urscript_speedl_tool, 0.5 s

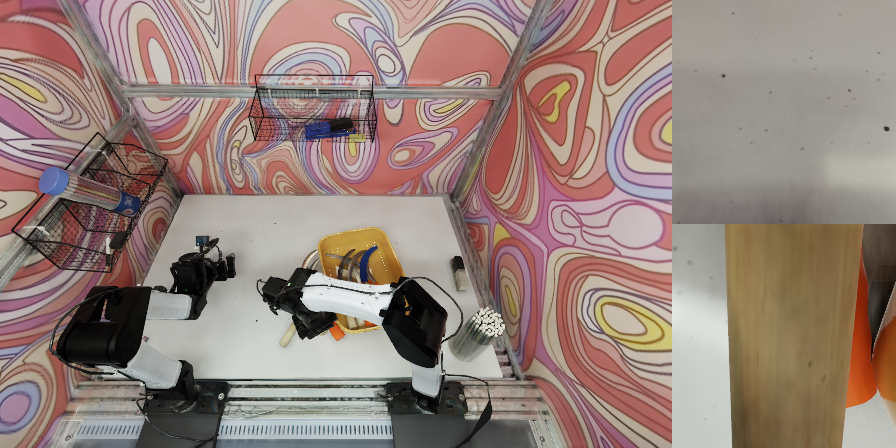R -35 786 291, 18 98 6, 88 -19 43, 22. L -378 798 524, -4 45 89, 100 0 4, 93. Camera 883, 0 77 64, 100 0 0

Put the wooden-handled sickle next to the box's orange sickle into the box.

speedl(in_tool([0.001, -0.001, 0.001, 0.00, 0.00, 0.00]), a=5) # right
rq_move(255) # right
speedl(in_tool([0.000, 0.000, 0.000, 0.00, 0.00, 0.00]), a=5) # left
rq_move(0) # left
